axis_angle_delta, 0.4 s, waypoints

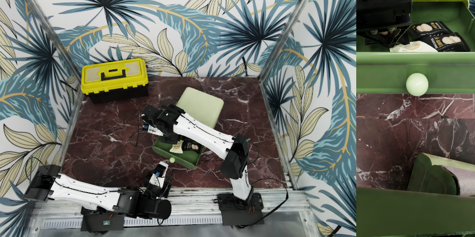R 264 -3 185, 29 -9 -95, 94 -18 30, 41. L 103 24 188, 84 -42 -35, -45 -89 0, 44. Camera -111 -10 962, 50 -2 -86, -3 -100 1

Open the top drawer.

right position: 0.8 0.3 0.3; rotation: 0.36 -0.90 -0.22 2.2; gripper: 5.5
left position: 0.0 0.0 0.0; gripper: 4.4
